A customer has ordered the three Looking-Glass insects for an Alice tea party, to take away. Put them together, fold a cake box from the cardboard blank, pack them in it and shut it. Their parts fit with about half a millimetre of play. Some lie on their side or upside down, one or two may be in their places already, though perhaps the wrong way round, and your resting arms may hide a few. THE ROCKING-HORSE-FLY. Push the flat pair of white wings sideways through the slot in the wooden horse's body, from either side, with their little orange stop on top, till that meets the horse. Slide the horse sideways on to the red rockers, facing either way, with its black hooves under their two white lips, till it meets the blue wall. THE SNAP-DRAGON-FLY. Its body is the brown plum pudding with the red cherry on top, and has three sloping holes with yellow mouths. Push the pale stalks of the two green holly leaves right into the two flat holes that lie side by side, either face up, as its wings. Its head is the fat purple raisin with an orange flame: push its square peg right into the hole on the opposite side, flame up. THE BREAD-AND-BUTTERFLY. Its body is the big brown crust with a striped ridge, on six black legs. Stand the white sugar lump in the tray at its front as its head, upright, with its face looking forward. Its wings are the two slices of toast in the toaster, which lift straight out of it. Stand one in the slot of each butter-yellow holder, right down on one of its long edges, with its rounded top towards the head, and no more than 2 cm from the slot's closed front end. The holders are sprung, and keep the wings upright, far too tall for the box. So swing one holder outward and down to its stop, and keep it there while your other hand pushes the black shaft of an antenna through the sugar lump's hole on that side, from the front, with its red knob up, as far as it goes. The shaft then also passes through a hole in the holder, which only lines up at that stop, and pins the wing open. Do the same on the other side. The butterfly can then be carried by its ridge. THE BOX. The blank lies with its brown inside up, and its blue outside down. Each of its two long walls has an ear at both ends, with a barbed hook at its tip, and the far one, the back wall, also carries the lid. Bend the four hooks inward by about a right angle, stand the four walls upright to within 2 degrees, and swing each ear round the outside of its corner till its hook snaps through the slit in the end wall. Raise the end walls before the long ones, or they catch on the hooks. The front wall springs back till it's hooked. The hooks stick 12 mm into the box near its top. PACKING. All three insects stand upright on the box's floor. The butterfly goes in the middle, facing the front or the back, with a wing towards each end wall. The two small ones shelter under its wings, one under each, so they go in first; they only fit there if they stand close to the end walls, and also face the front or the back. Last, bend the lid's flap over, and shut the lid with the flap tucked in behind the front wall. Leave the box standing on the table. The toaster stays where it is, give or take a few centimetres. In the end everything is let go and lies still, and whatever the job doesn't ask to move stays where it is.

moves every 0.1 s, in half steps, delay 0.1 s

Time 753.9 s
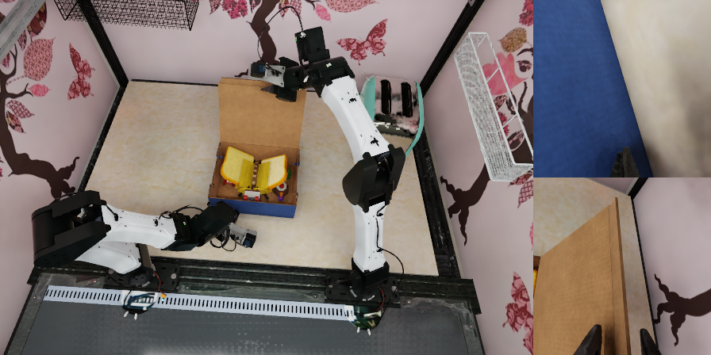C560 R497660412432559543507447584030 L479726345544565562462576447000

R500496502 L500496504
R502504502 L500496504
R502506502 L502496504
R500506502 L502496502
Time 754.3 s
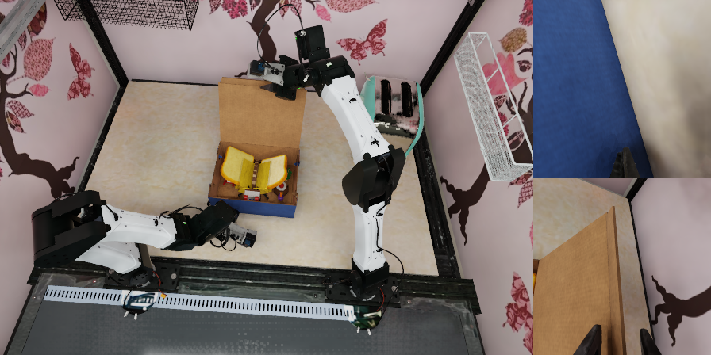C560 R497659412432559544508446584030 L479726345544565562463576447000

R502506502 L502496502
R500504502 L502496502
R500504502 L502496502
R500504502 L502496502
R500504500
R500504500
R500504500
R500506500498500500492
R500504500498500500492
R500504500498500498492
R500504500
R502506500
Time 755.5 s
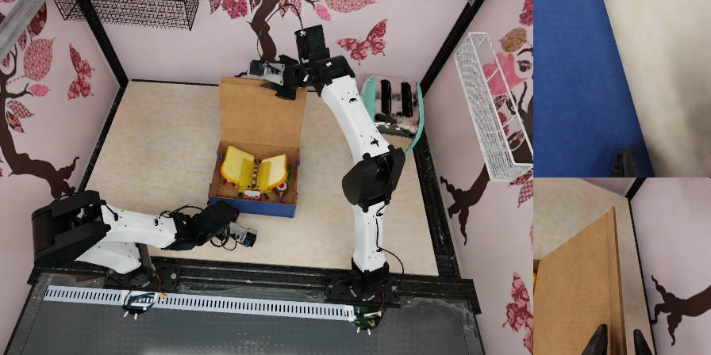C560 R497659412432558545508446584021 L479725345544565562463576447000

R502508498
R502510496
R502510496
R502512494496500498492
R501512490496500498492
R501514488496500498492
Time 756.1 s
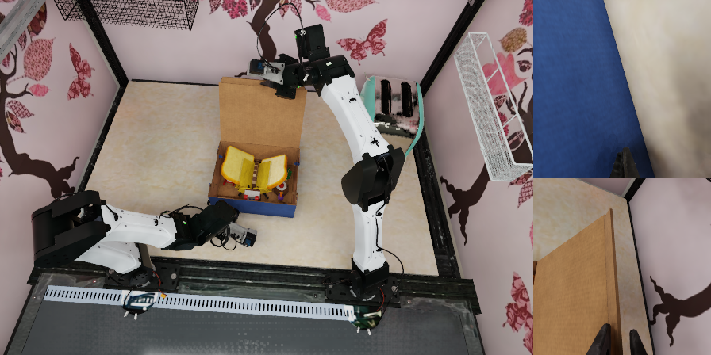C560 R497659413432558545508446583014 L479725345544565562463576447000

R501512484
R503502484498500498492
R503500482498500498494
R505496486
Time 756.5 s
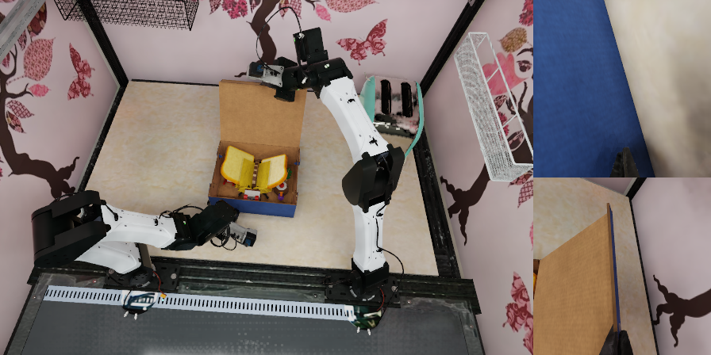C560 R496661413432559544508446584002 L479725346544565563463576447000

R505496486
R505496486
R505496486
R505496486
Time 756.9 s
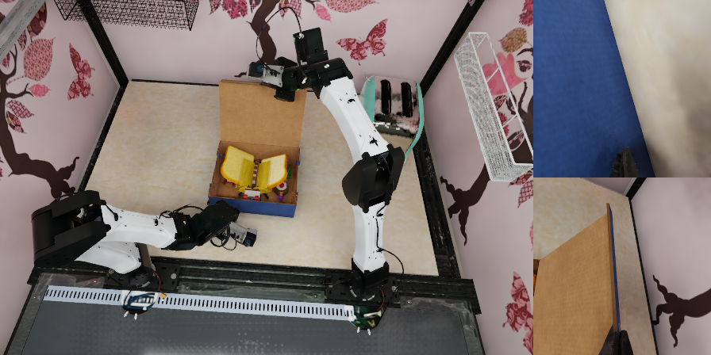C560 R496661413432559545508446584003 L479725346544565563463576447000

R505496486
R505496486
R503496488
R501498488
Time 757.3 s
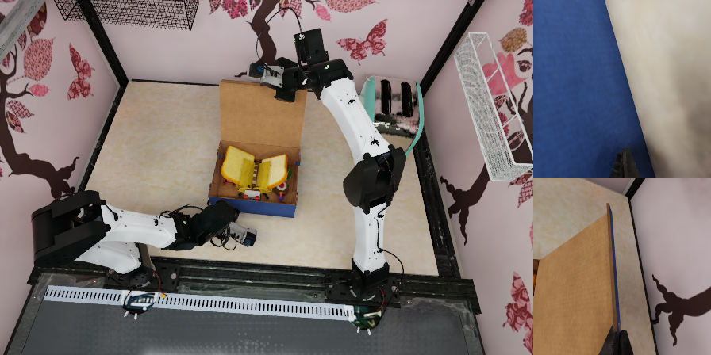C560 R497661412433558545509446584003 L479725346544565563463576447000

R501498490
R501498490
R501498490
R501496490
R501496490
R501498490
R501498490
R501498490
R501498490
R500494480514500497498
R500492470532500496498
R497492462546500495498
R492490471552498494499
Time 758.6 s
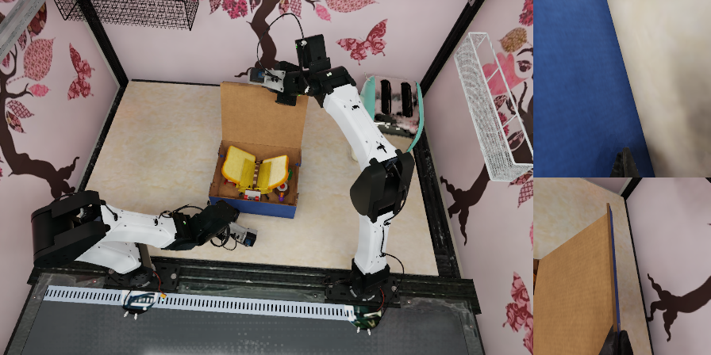C560 R498659408434555551510439579003 L479725346544564563463576447000

R489498483556496494499
R489500489558496494498
R489500485560496493498
R489498481558496494498
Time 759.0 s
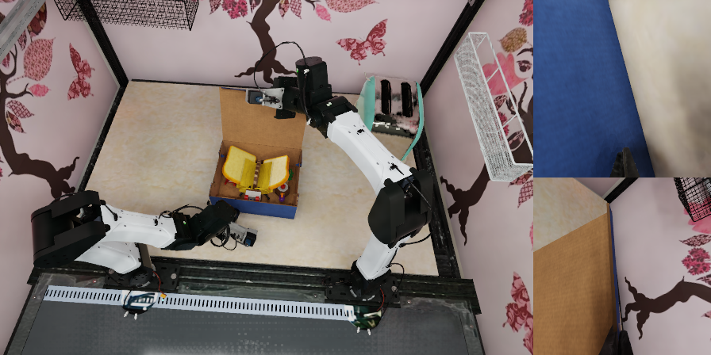C560 R497658402436542564508420559003 L479725345544564563463577447000

R489500481558496494498
R489500481558496494498
R488500479558498494498
R488502477558498494498
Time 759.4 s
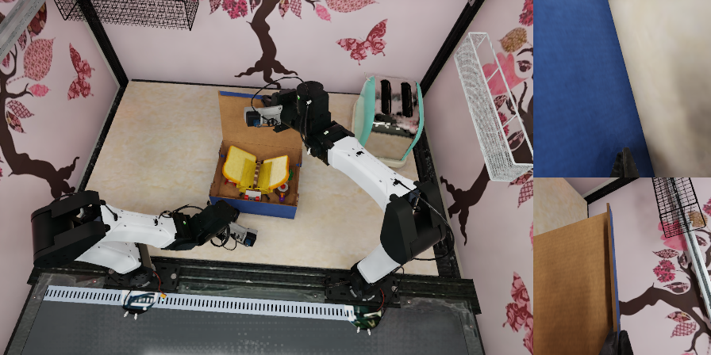C560 R497658397437524574505406534003 L479725346544564563463577447000

R490502477558498494498
R490502477558498496498
R490504475558498496498
R490504473558498496498
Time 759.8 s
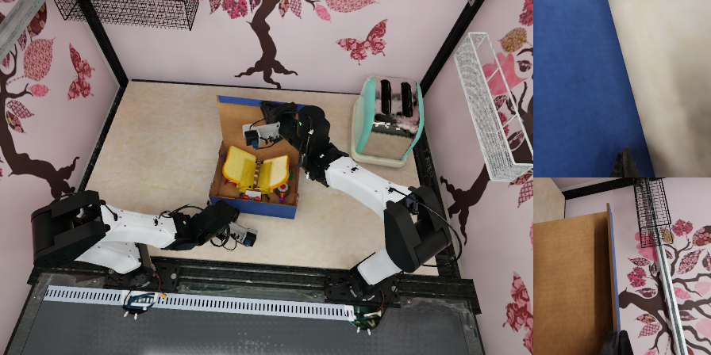C560 R496659392437504578501400507003 L479725345544564563463577447000

R491502483542496497498
R493502486540496497498
R491504489540496497498
R491504485542496497498
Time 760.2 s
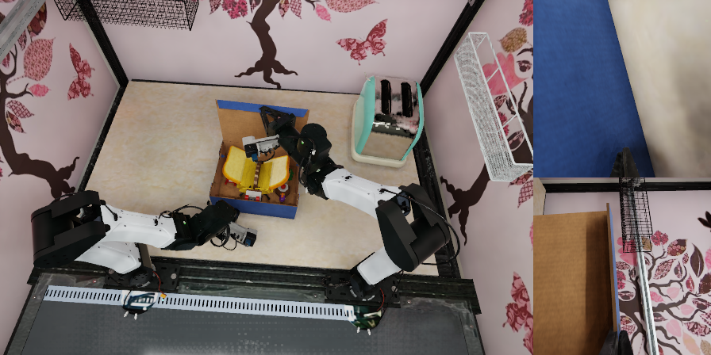C560 R496660389437490577499401486003 L479725346544564563463577447000

R489504483542496497498
R489504481540496497498
R490506479540496497498
R491504481534496497498
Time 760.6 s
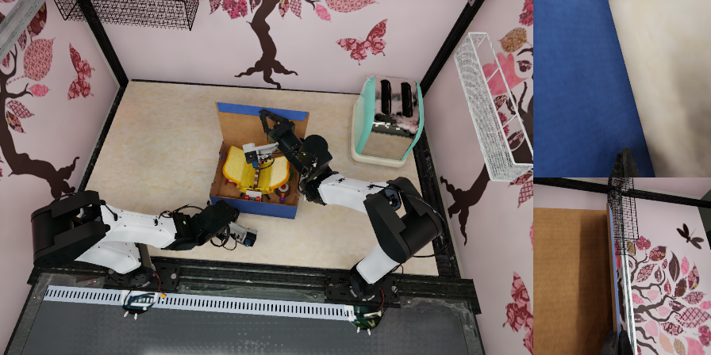C560 R496660387437478575497405469003 L479725346544564563463577447000

R491502487526496500498
R491502491516496501498
R491502493512496501499
R492500495510496501498
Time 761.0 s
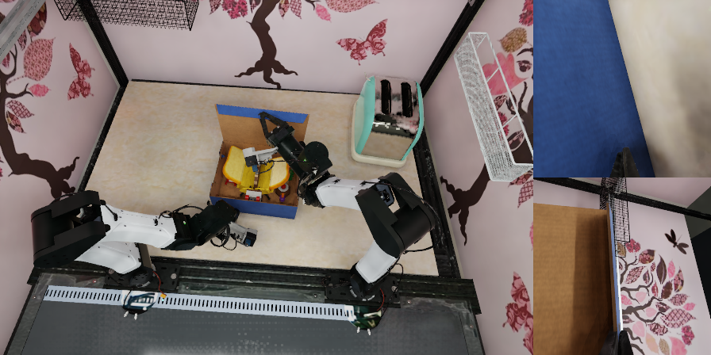C560 R496661386437473573495408461003 L479725346544564563463577447000

R492500495508496501498
R492500495508496501498
R492502495508496501498
R492500495508496501498
R492500495508496501498
R492500495508496501498
R492500495508496501498
R492502495508496501498
R492500495508496501498
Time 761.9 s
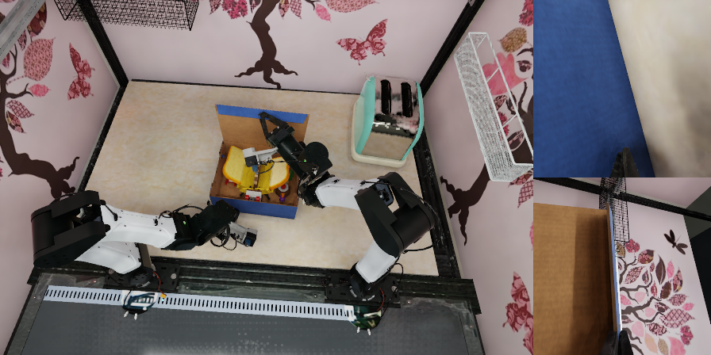C560 R496661385437472572495408460003 L479725346544564563463577447000

R492500495504496502498
R498500498500498500529
R500500500498500500528
R502500502498500500519
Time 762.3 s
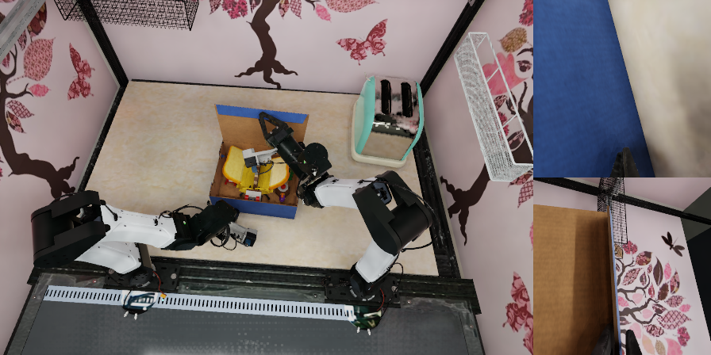C560 R495661385436471571495409458020 L479725346544564563463577447000

R509500507
R518502497
R527504490
R531502486498506502500
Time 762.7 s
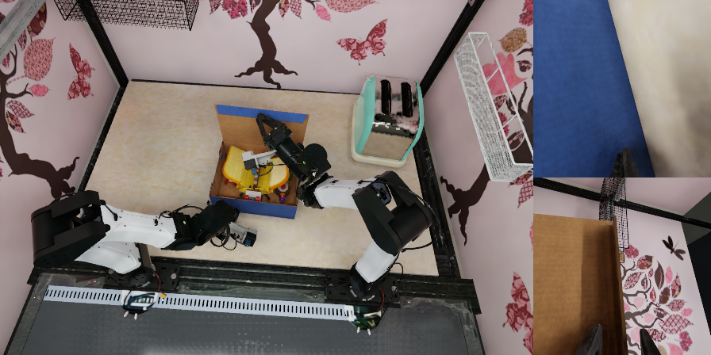C560 R494663384434473570495409460030 L479725346544564563463577447000

R527484490502506506500
R528480494505506508500
R528482496504506506500
R530484494504506506500
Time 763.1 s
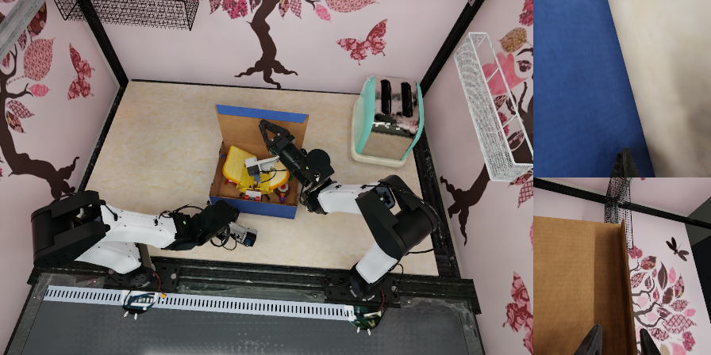C560 R496665381433475570494408461030 L479725346544564563463577447000

R529478492505506508500
R529478492507506508500
R530478494507506508500
R526478500507506508500
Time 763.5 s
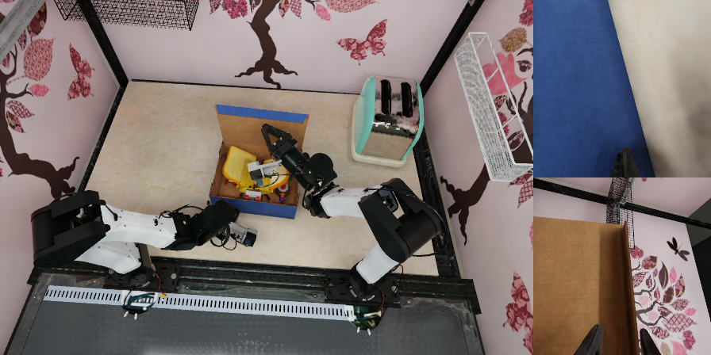C560 R498667379433476570493408462030 L479725346544564563463577447000

R522474502507506508500
R520472504507506508500
R521474506505506508500
R521474506505506508500
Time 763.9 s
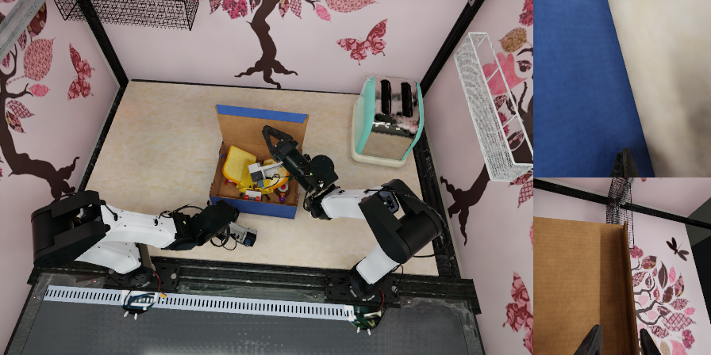C560 R498666378433475570494408461030 L479725346544564563463576447000

R519476507505506508500
R519476507505506508500
R519476507505506508500
R519476507505506508500
R519476507505506508500
R519478507504506506500
R514484505504504506500
R508490503
R504496504
